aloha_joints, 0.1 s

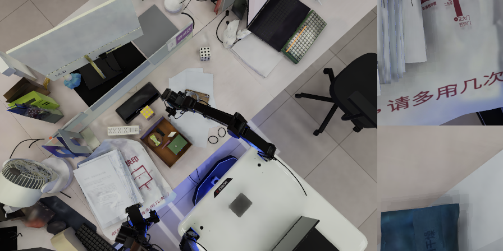R joints 15 143 124 -46 4 7, 563 -156 24, 39 5 -92, 14 -99 1, 64. L joints 20 76 71 -69 15 43, 270 352 177, 31 -15 -94, -43 -90 0, 87. Camera 307 0 1279, 9 -10 -99, -73 -69 0
[0.350, 1.325, 1.231, -1.199, 0.259, 0.752, 0.99, 0.265, 2.488, 2.166, -0.804, 0.074, 0.116, 0.73]

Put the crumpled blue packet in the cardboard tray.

[0.350, 1.325, 1.231, -1.199, 0.259, 0.752, 1.00, 0.266, 2.495, 2.168, -0.799, 0.065, 0.104, 0.63]
